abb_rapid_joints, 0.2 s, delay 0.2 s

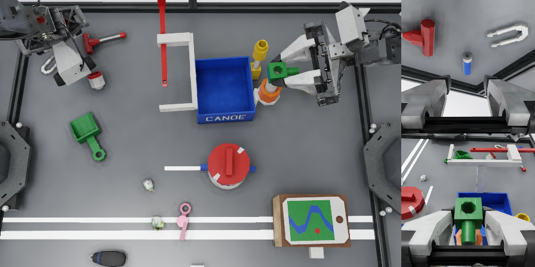R joints -55 -13 57 93 50 -128, 152 -153 183, -7 93 -37, 100 8 1, 32. L joints 50 4 41 41 43 78, 309 330 61, 41 24 -88, -51 86 -1, 42. Camera -158 -16 821, 29 1 -96, 0 -100 -1
T_ROB_R: MoveAbsJ [-54.8,-12.9,56.6,93.3,50.5,-128.2], vmax, fine, tool0;
T_ROB_R: g_MoveTo 31.9;
T_ROB_L: MoveAbsJ [49.8,4.3,40.8,41.2,42.8,78.4], vmax, fine, tool0;
T_ROB_L: g_MoveTo 42.2;

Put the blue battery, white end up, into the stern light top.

T_ROB_R: MoveAbsJ [-55.0,-10.5,58.0,95.8,50.7,-132.2], vmax, fine, tool0;
T_ROB_R: g_MoveTo 0.0;
T_ROB_L: g_MoveTo 41.8;
